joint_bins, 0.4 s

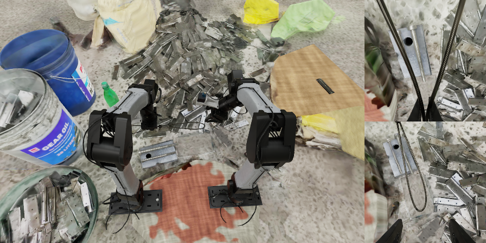R joints -2 95 70 -57 -33 -79, 325 -119 268, 14 54 -83, 98 -19 4, 62. L joints -12 100 71 -62 0 -104, 301 136 216, -2 0 -100, 100 3 -2, 12. Camera -119 21 959, 51 -3 -86, -6 -100 0

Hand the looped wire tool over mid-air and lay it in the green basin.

122 127 137 115 127 122 167 160 97 110 116 128 126 0
